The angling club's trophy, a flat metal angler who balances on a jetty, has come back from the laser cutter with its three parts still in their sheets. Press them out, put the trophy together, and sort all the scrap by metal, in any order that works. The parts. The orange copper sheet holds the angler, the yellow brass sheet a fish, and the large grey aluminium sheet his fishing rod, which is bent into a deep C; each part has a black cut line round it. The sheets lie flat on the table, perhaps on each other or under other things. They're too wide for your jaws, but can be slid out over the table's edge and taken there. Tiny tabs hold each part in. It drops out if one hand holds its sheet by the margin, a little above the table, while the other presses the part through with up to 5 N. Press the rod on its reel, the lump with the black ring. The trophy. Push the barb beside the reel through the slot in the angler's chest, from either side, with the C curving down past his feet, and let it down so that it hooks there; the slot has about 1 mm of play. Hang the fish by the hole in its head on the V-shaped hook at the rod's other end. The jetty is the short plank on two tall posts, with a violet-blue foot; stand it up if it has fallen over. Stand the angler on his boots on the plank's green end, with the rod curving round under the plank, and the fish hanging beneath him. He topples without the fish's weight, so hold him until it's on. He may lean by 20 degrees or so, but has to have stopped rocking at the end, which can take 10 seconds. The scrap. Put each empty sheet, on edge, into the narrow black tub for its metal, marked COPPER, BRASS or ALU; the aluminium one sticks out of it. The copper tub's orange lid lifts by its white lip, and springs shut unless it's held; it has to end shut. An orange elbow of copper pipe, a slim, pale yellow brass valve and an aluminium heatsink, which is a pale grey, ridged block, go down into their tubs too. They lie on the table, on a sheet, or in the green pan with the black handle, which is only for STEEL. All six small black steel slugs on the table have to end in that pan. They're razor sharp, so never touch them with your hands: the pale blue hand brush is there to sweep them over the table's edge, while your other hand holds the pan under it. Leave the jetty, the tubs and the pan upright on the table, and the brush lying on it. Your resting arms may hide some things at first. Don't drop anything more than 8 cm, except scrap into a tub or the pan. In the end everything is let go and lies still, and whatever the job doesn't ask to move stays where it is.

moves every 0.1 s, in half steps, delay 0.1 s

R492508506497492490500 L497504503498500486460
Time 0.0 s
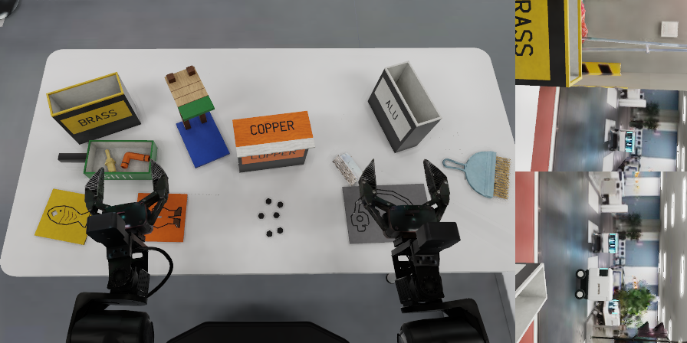C568 R573669332500502600600499500095e582650183 L438681333483509598598496518095e446655185

R486518514495486478500 L492508506497498471460
R479528525492476462500e573490537 L485512513491496452460e476502509
R470540530488466452500e589484553 L483514517487496438460e466504516
R467542533486460446500 L480510522480496439474
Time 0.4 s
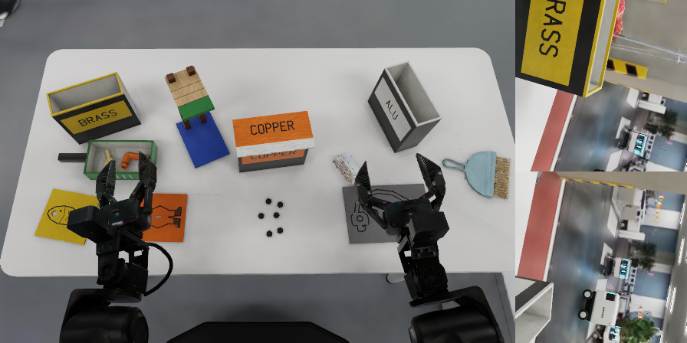C568 R569675335488509599597479514095e591649188 L437685335486520597593469520055e444656187

R467544533485460448500 L477512522474494438484
R470538533485458448500 L467508523463498453493e438512563
R470540530483458449500 L463514521448506466500e400508595
R472538526482458450500 L457504518442518494500
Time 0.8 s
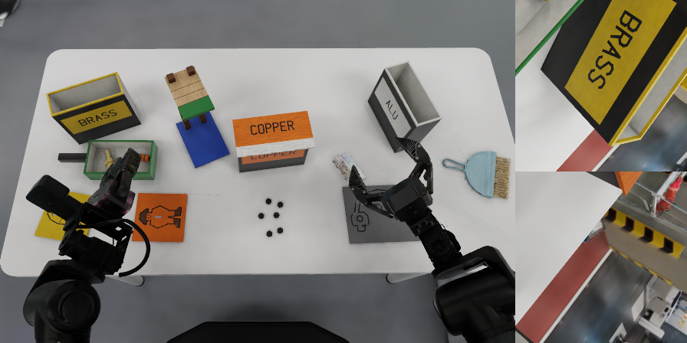C568 R562685341466530589572448546095e607644202 L434692337499550586573441535034e436657197

R474536522480458451500 L456502513442526512500
R480530517479460450500 L455500509446528522500
R481530511476460450500 L458502506448532528500
R481524508474460451500 L464508501452536533500e424428630
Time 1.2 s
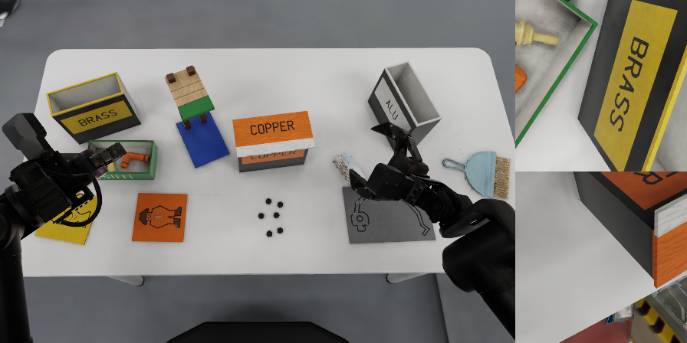C568 R558694344457559568532439573095e616638220 L426694337506583555584466542034e417653225

R485522504474462451500 L465510498454536536500e433416616
R489516499474464451500 L472512495464528528500
R492514494473466449500 L482508497474520519500
R492510491472468448500 L490506498488510510500e478464527
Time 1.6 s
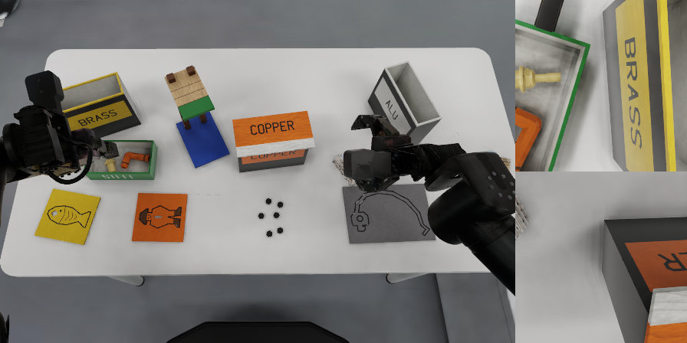C568 R556699342469586542489453588095e616633239 L419696336496596528596496527034e406639246

R491508486470470449500 Le471472503
R491504486472472448500
R496504485475474448500 L504500499
R494502487481482461500 Le480482498
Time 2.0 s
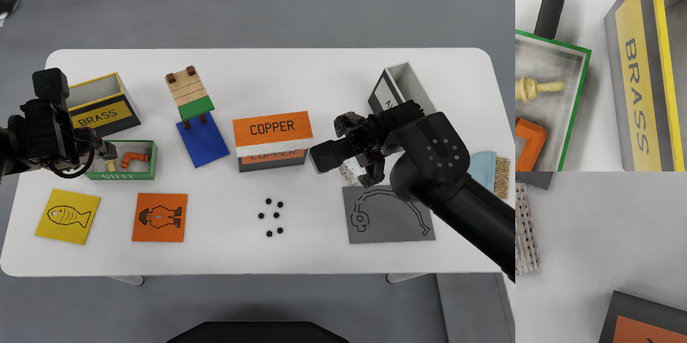C568 R556701338500599517457485589095e607630257 L418697336494597525597500525034e402635249

R498500491485488473500 Le475476498
R500500497494494487500
L504502499
hold
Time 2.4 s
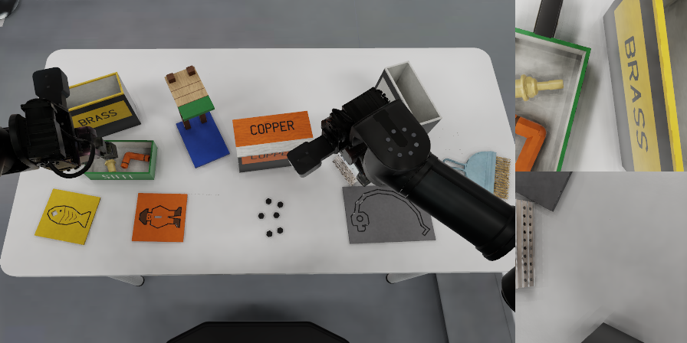C568 R555702336515599509449500586095e600629264 L419697336494597525597500524034e400633249

hold
hold
hold
hold
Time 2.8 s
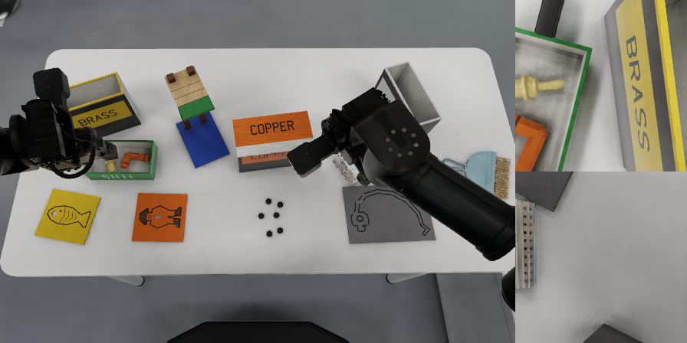C568 R555702336515598509449500586095e600629264 L419697336494597525597500524034e400632249

hold
hold
R507516499 L499516508500494500500
R516532500500498500500 L500532516500488500500
R520544496 L502544514499486498500
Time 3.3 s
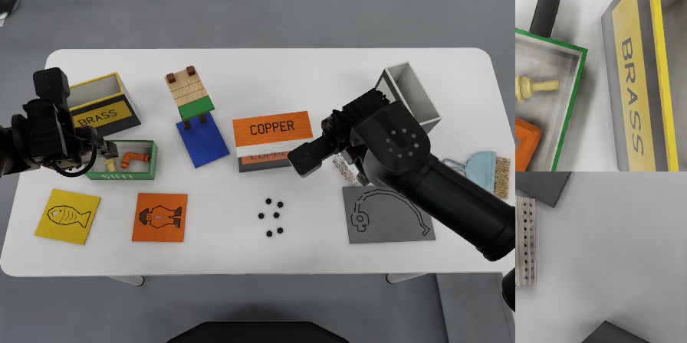C568 R556703337514598510449499586095e600629264 L418699337493596525596500527034e400632249

R519544495497498500500 L500544513499488498500
R512540495 L496540508500494500500e504500505
R510538497 L498534507e500496506
R506532498e495498504 L493530504
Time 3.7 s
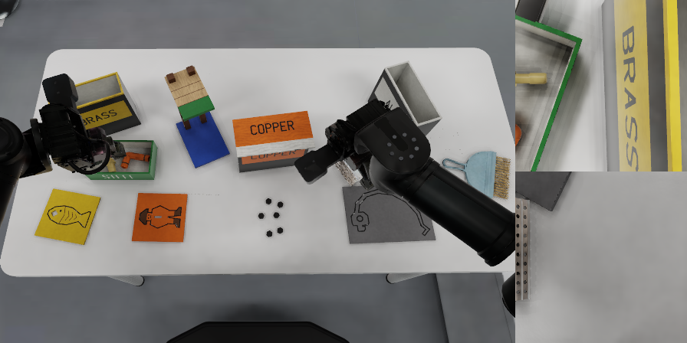C568 R559711337515598510448499585095e600630263 L419707340492596525594499533034e403634250

R503530497e497498505 L497528503
R503514500499500498466 L498516501498498501474
R502504499499500498466 L499506498498498501474
R497500500500500500470 L500502500500500500481
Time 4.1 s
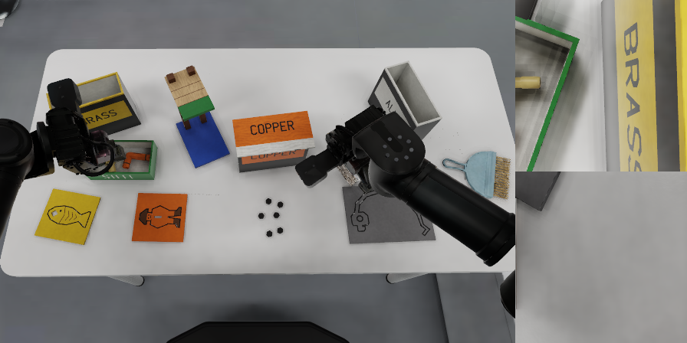C568 R560716336515598509448500585084e600631263 L418711340492596525594500534023e404634251

R499500498500500500484 L499502498500500500491
R499502498500500500486 L499502498500500500491
R499502498500500500486 L499502498500500500491
R500502500500500500486
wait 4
R500474500 L499478498
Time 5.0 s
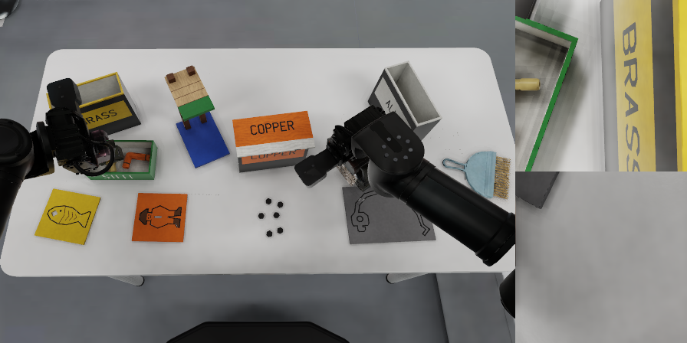C568 R560716336515598510448500585075e600630263 L418711341492596525594499534018e403634251

R500450500 L499456498
R499416508502500506490 L500426506
R502398514506498510490 L502406509503502497490
R508414538520496533490 L506406526520512483490
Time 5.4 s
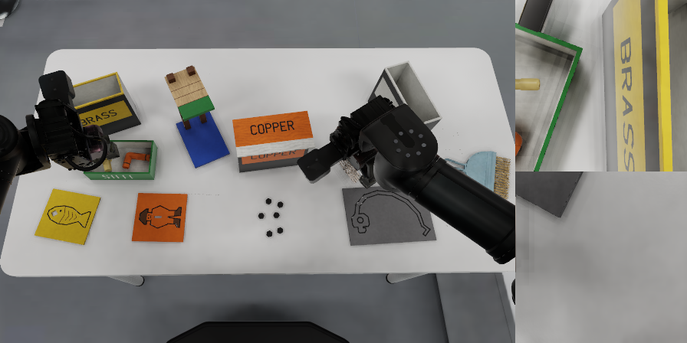C568 R560705336513599509447499585075e604627262 L418701339492597524594500534018e401632250

R511438551529496556490 L507416539536520472490
R532452547530506561490 L500424537544524468490e445470444
R528456542533512561490 L505426537547530466490e452474443
R526458533530518561490 L497432539545528473490
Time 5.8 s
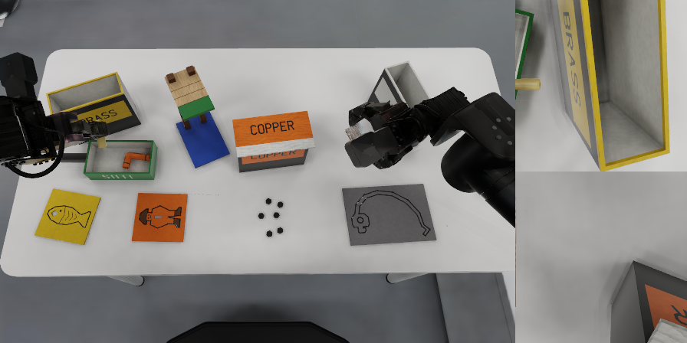C568 R561692346473591530455460580075e618621252 L421685347518586548595472515018e393628243

R526480515514514532490 L496456527531518484490
R524480516513518531490 L493454532534518484490
R510460528521526553490 L495446546547530484490
R532462528519536557490 L479446552556532492490
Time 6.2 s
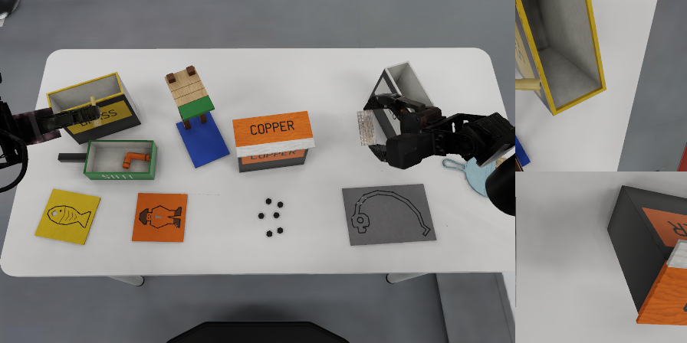C568 R563684352450571549484437576075e625620241 L421673355540565565590458487018e388625235

R529466525515540555490 L479462544557532502490
R525468521515540555490 L479482534553530510490
R525468521512542555490 L479490528550526518490
R524472519510542555490 L479496525546522524490
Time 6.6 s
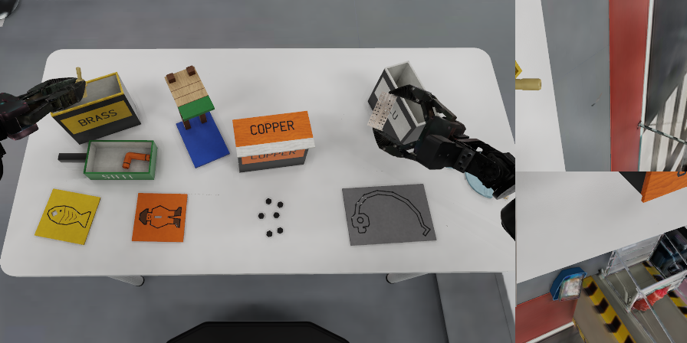C568 R568676358444540573535431564075e626622232 L416664365556537575583475450018e388626232

R521470519508544556490 L486494520537516519490
R521472519505544556490 L487498516524508513490
R521474519505544556490 L492496509512502508490
R522472520505546556490 L497496505
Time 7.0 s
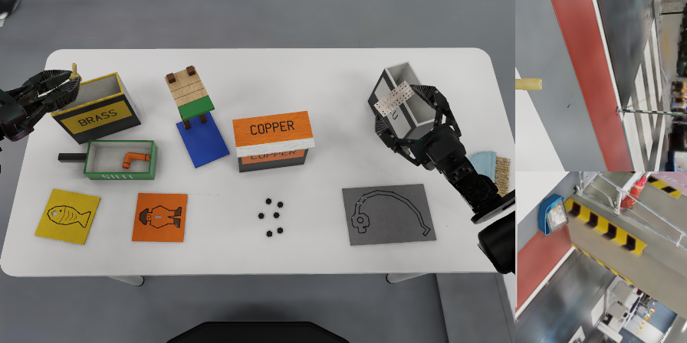C568 R574669363461515591578452541075e621631226 L414664368559527576579499439018e391630235

R523476518501546554490 L500494503
R523474518501546554490 L500496503
R523474518501546554490e430562488 L500496503
R523478515501546554490e421562496 L500496503
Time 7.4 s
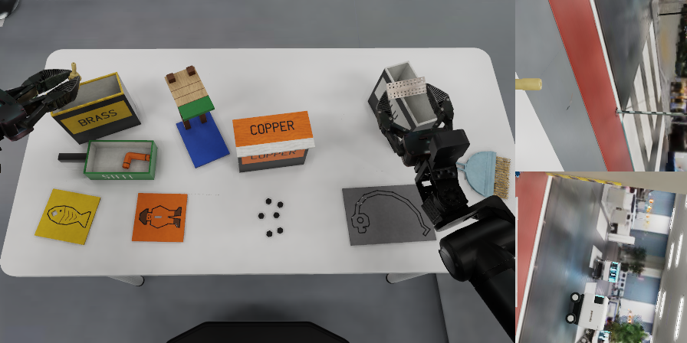C568 R580666366492504600599488508075e611642222 L413664368559527576579500439018e391630235

R527478514500548555490 L500496503
R527480514498548554490 L500496503
R527474514497548552490
R527478511495550554490
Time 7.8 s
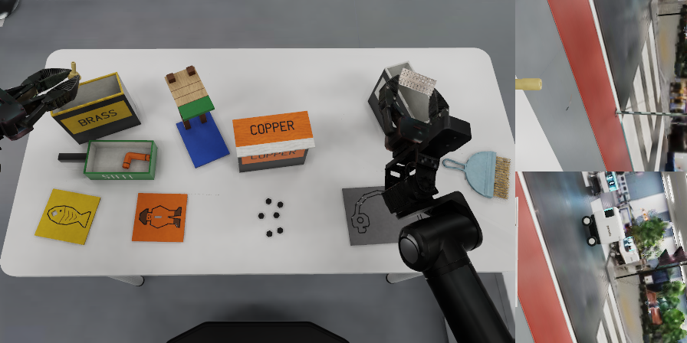C568 R586664368527511596592526471075e594653224 L413664368559526576579500439018e391630235

R525478508494550552490
R522484505493548553490
R525484502493546550490e447496568
R524488501492544549490e463484573
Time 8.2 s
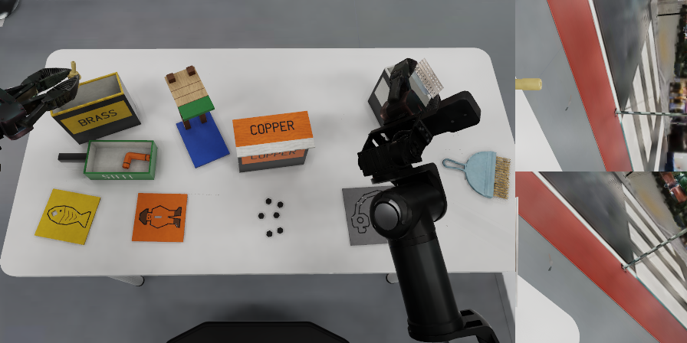C568 R592663368552533579559553439075e576657233 L413663368559526576579500439018e391630235

R515488503494532536490
R508490504496522527490
R508496501499512514490e505490525
R504492505e516494513
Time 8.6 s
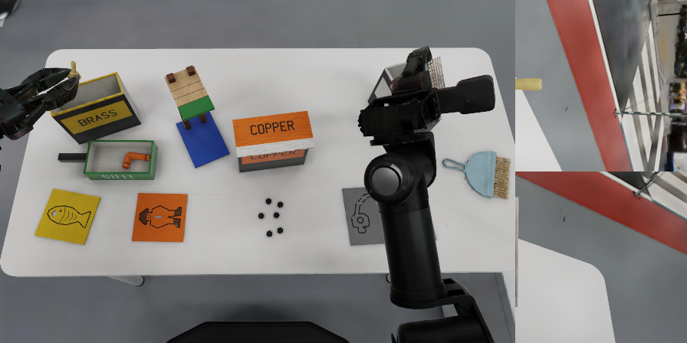C568 R595663367557550565530561426075e570655244 L413663368559526576579500439018e391630235

R503496503
R500496503
R500496503
R500496503
hold
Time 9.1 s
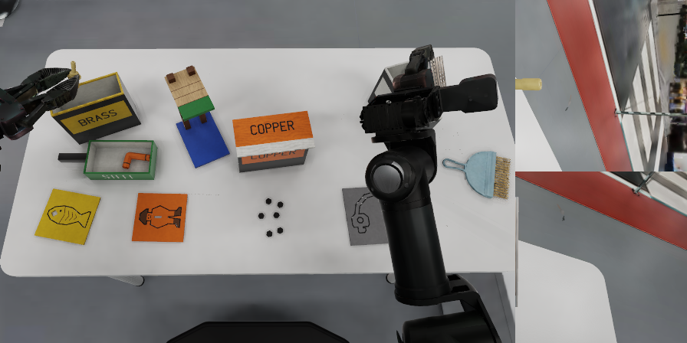C568 R595662368558551564529561426075e572654245 L413663368559526576579500439018e391630235

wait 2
R496520498 L502516499
R495542497 L502532499
R495556494 L503544497
R497554497e524498498 L502544499
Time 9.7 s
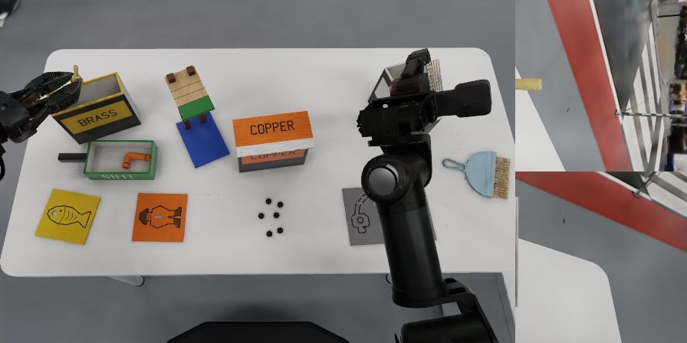C568 R594667368557550565529562427075e572655244 L413668368559526577579500439018e392631236

R499532496499502498519e536492506 L500540500
R502510499499500496519 L502536499
R494498502500500500516 L502520499500502500516
R500500500500500500508 L503506500500502500516
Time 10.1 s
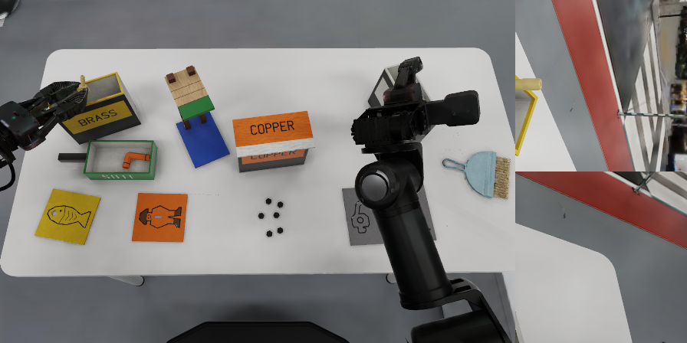C568 R594672368558550564529561426089e575654244 L413675368559526576579500439019e395634238

L501498502502500499514
L502500499500500500506
hold
hold
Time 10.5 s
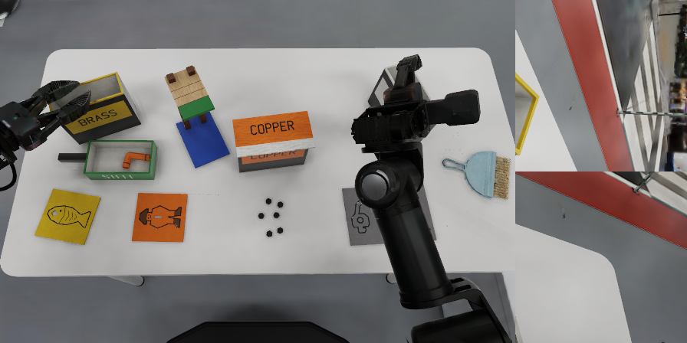C568 R594672368558550564529561426094e575654244 L414675368559526576579500439033e396634238

hold
hold
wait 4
R494476492 L494478492
R488454486 L487458485
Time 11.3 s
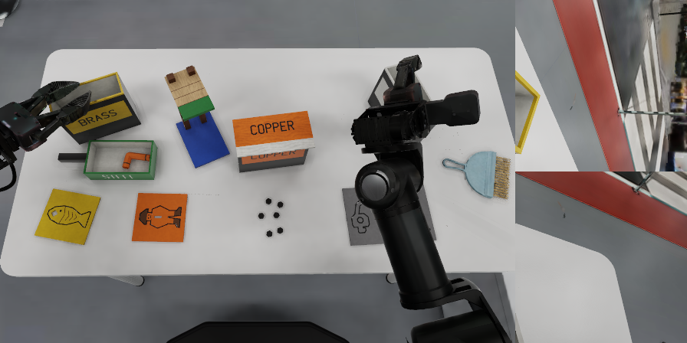C568 R594671367558550564529561426094e576654244 L413675368559526576579499439033e395633237

R484442487 L504458468484498493522
R484444487e519492510 L528476453466496484522
R490464495e519492510 L561506438452492483516
R497484503 L577534433439488483506
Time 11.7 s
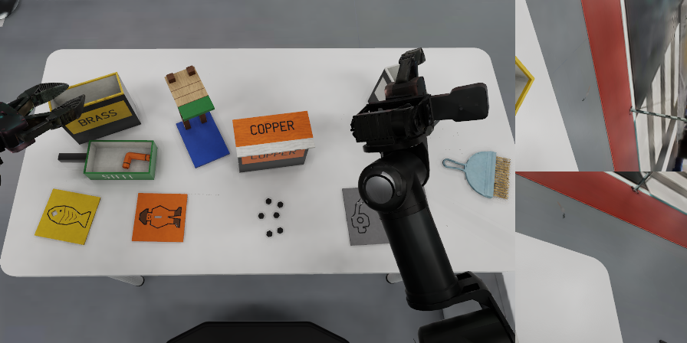C568 R591662364558550564529561426094e578653244 L415669361558535574581482445051e388627230

L586550422437486490500
L578552421439480502500
L575556416445484512500
L574554417451488520500e534546528
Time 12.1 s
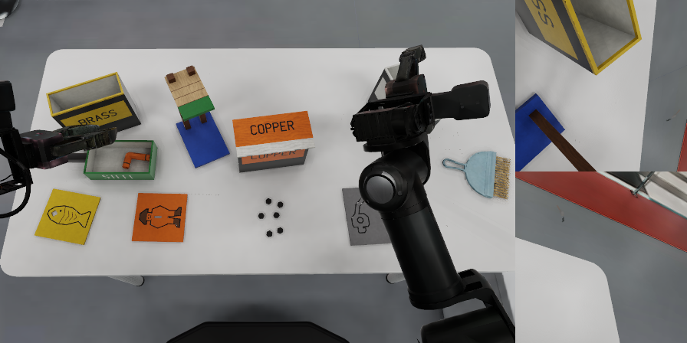C568 R591661364558550564529561427094e579653245 L430682344549566558587460472054e386624229

L568562422456492529500e548554541
L572566427459494532500
L566580439463494539500
L564596446463494547500
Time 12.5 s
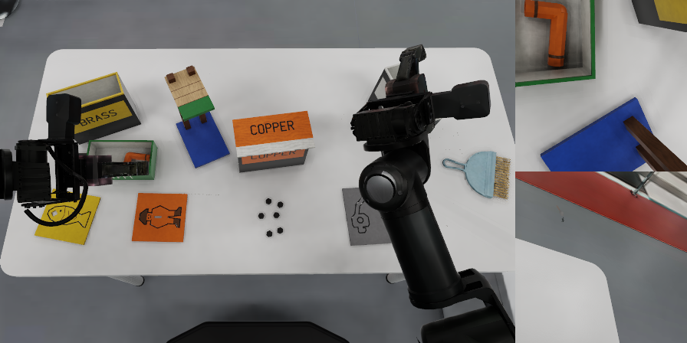C568 R591661364558550564529561427094e579653245 L441696328527589537596475491054e395633237

L557582465471496540500
L545560483482496528500
Re510496505 L517526499493496514500
Re510496505 L508508501e501494510
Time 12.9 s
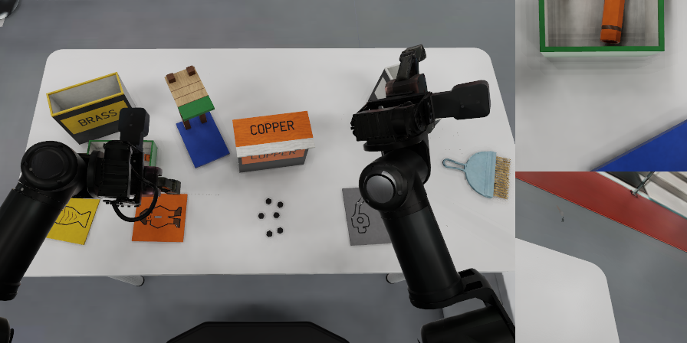C568 R591661364558550564529561426094e579653245 L450710322502598521600499498054e406640246

L498500504e492490506
hold
L506498500
L504498502
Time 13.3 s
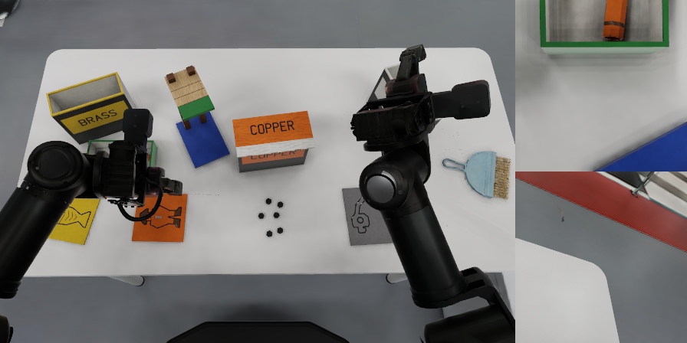C568 R591661364558550564529561426094e580653245 L450711322501598521600500498054e406639247

hold
hold
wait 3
L501504504
L499508508
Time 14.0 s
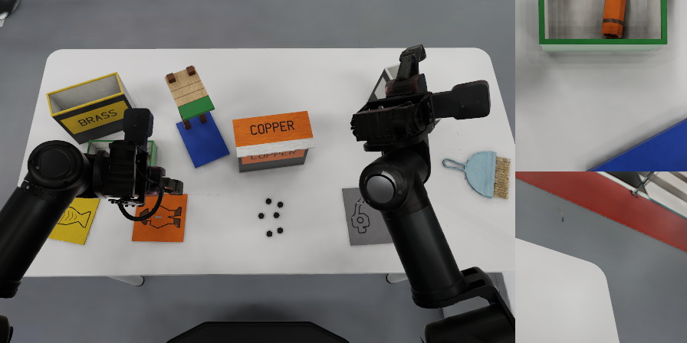C568 R591661364558550564529561427094e580653245 L451711322501598521600499498054e407639248

L499510508
L498512507
L500512506e498492510
L498510504e495490510
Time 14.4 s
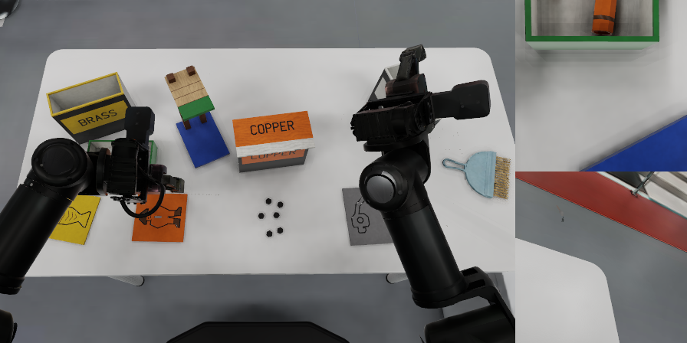C568 R591661364558550564529561426094e580653245 L451713324502598521600499498054e407639249

L495512504
L497516503
L497510500
L499510498
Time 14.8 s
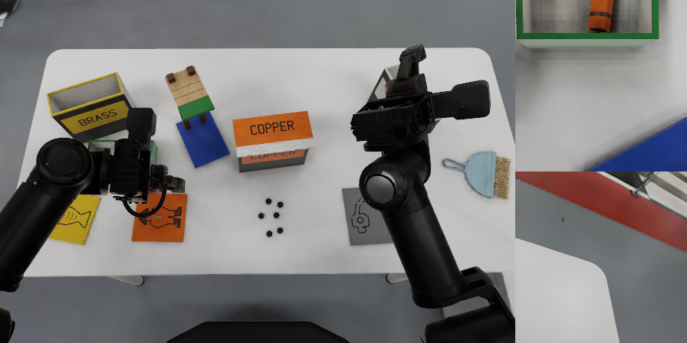C568 R591661364558550564529561426094e580653245 L451715325501598521600499498054e407638250

L497514500
L500500500
L500500500500500500500
hold
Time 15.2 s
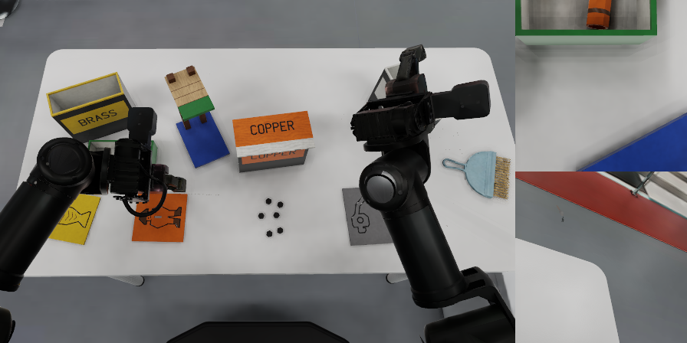C568 R591661364558550564529561426094e580653245 L451715325502598521600499498055e407638250

hold
hold
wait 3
L497502487
L492504475498498501500
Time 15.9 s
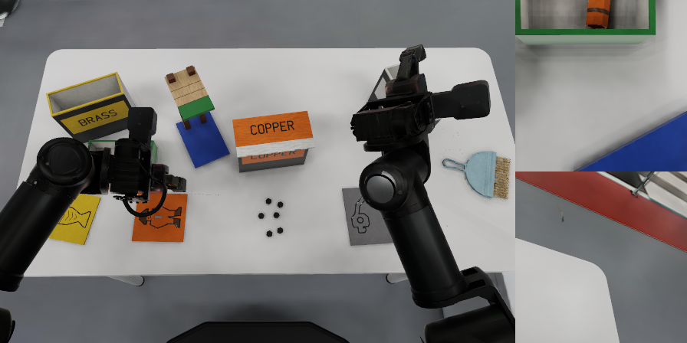C568 R591661364558550564529561426094e580653245 L451714325502598522600499498055e407639249

L493506461
L498504454
L499504449
L500502450
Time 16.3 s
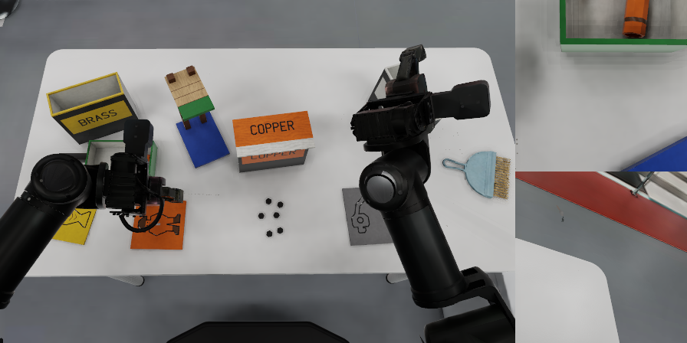C568 R591661364558550564529561426094e580653245 L450715318501598521600499499055e403639244

L501478470500502503500
L501454486503504503500e474476501
L501458483524518516477e462474474
L495476470541532530477
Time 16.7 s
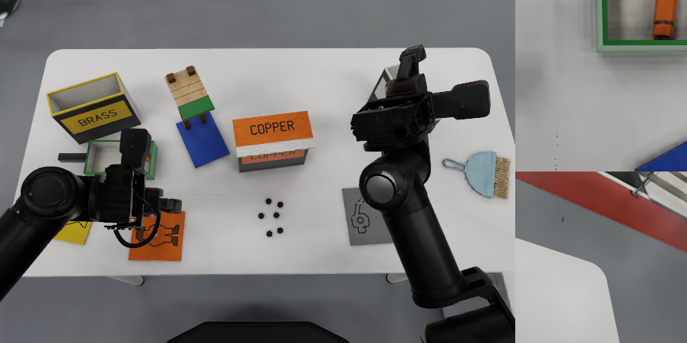C568 R591661364558550564529561426094e580653245 L449709313498597526600503496053e399637238

L515492437543542532482
L510494434547540534493
L514494423547540534500
L513496416546538532500
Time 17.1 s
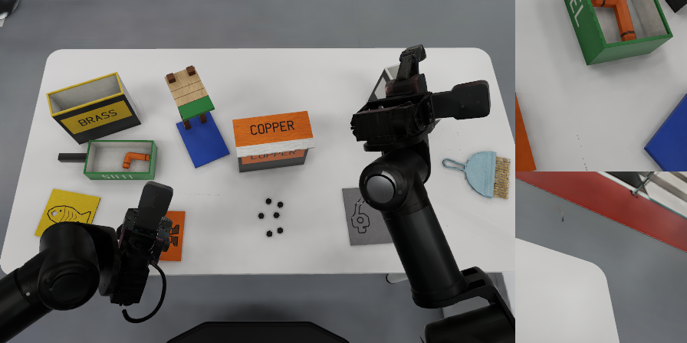C568 R591661364558550564529561426094e580653245 L447705306485577561591536478033e391633225

L512498412544540531500
L508500407543544532500
L503510411542548535500
L499522415539548537500
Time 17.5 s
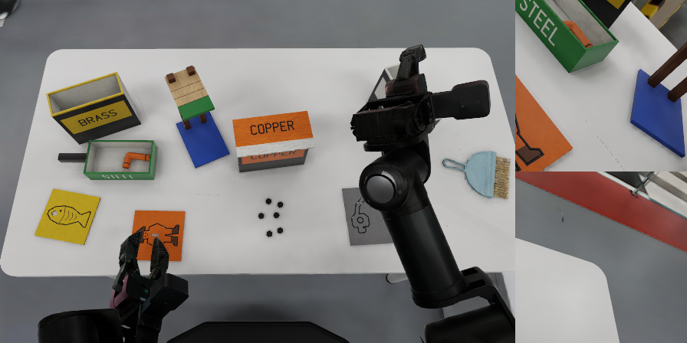C568 R591661364558550564529561426094e580653245 L448700293491545589571565474033e386627213

L493534430534548540500
L489536447534548540500
L484538466535548541500
L483540477536546543500
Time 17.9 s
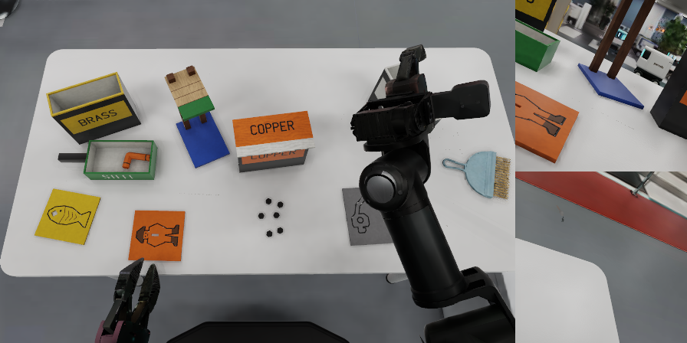C568 R591661364558550564529561426094e580653245 L448704281517518597539589476033e385625210

L485538492535544541500
L483542499532542541500
L478546505522530536500e514522504
L472548513512518529500e514518501
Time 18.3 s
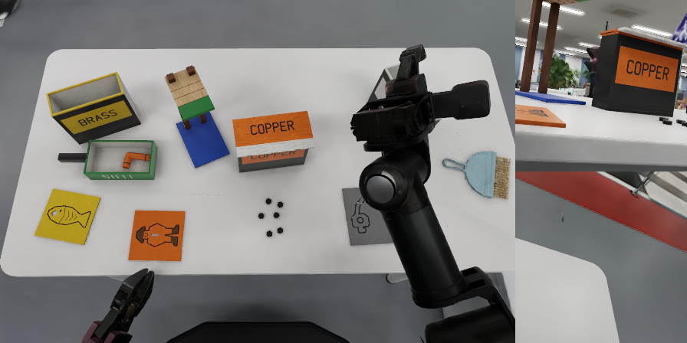C568 R591661364558550564529561426094e580653245 L449706278547497588511599497027e387628211

L500500500500500500505
L500500500500500500507
L499504498502504506507
L494504502
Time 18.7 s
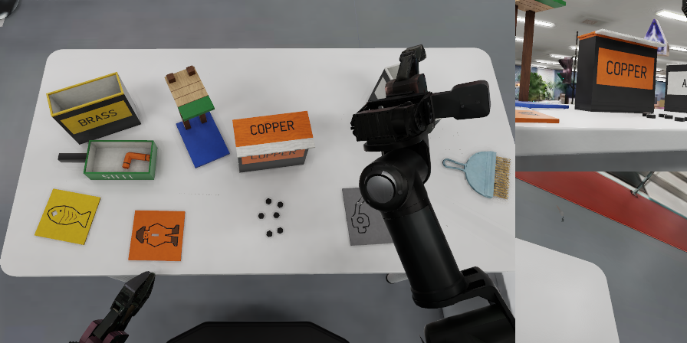C568 R591661364558550564529561426094e580653245 L450706277553495585507600502029e388629211

L494506502
L495506504
L495506504
L495506504
L495506504
L495506504
L495480504
L495454504498498501500
L501454510480484483524
